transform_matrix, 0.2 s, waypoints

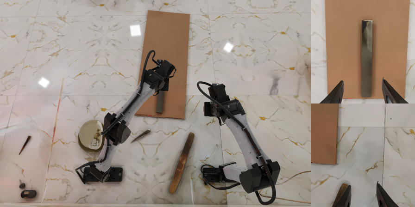R 299 -235 173, 32 0 -95, 0 -100 0, 37. L 444 18 151, 39 -3 -92, -8 -100 -1, 57. Camera -8 6 1112, 34 3 -94, 0 -100 -3
right matrix: 0.947 -0.002 0.321 0.299 -0.002 -1.000 0.001 -0.235 0.321 -0.002 -0.947 0.173; gripper: 0.037
left matrix: 0.918 -0.085 0.388 0.444 -0.081 -0.996 -0.027 0.018 0.389 -0.007 -0.921 0.151; gripper: 0.057

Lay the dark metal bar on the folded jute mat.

right matrix: 0.947 -0.001 0.322 0.299 0.000 -1.000 -0.004 -0.233 0.322 0.003 -0.947 0.173; gripper: 0.038
left matrix: 0.916 -0.091 0.390 0.444 -0.084 -0.996 -0.033 0.016 0.391 -0.003 -0.920 0.147; gripper: 0.058
